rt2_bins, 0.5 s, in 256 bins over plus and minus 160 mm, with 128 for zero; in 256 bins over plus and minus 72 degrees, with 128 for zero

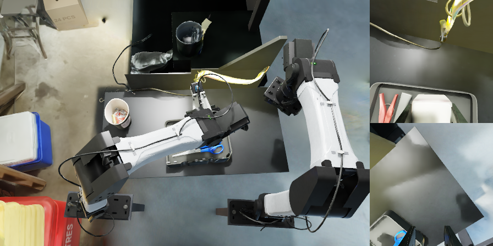R 313 -279 165, 13 -10 -99, -56 -83 1, 33. L 290 -48 119, 61 12 -78, 28 -96 7, 40. Camera 0 -5 876, 32 0 -95, 5 -100 1

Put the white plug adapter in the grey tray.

0 128 128 128 128 128 128 162 129 101 105 129 127 120 156
